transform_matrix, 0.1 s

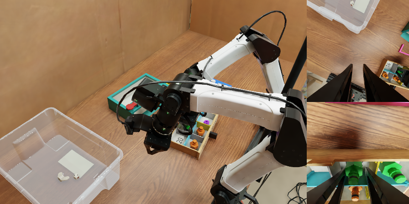R 263 20 28, -3 -3 -100, 18 -98 2, 43. L 238 305 193, 26 12 -96, 46 -89 1, 25. Camera -44 666 779, 46 -60 -66, -79 -61 0
right matrix: 0.983 0.179 -0.031 0.263 0.178 -0.984 -0.029 0.020 -0.036 0.023 -0.999 0.028; gripper: 0.043
left matrix: 0.850 0.459 0.258 0.238 0.442 -0.888 0.124 0.305 0.286 0.008 -0.958 0.193; gripper: 0.025

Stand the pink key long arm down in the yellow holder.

right matrix: 0.981 0.196 -0.013 0.274 0.196 -0.981 -0.007 0.031 -0.014 0.004 -1.000 0.082
left matrix: 0.850 0.459 0.257 0.238 0.442 -0.888 0.125 0.305 0.286 0.007 -0.958 0.193; gripper: 0.024
